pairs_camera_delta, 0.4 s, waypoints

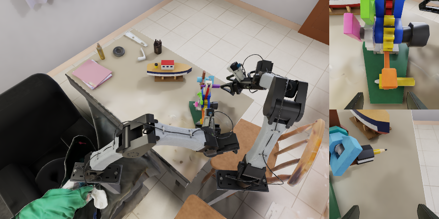R 315 -139 991, -69 -13 71, 58 -69 44, 70. L 180 64 860, 7 -46 89, 100 4 -6, 52. Camera 857, -1 -53 -85

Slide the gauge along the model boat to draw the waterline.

R: position x=+0 y=+0 z=+0 rotation rx=-0.1 ry=+0.0 rz=+0.0 grip=+1 | L: position x=+5 y=+2 z=+13 rotation rx=+0.8 ry=-1.6 rz=+0.4 grip=-1
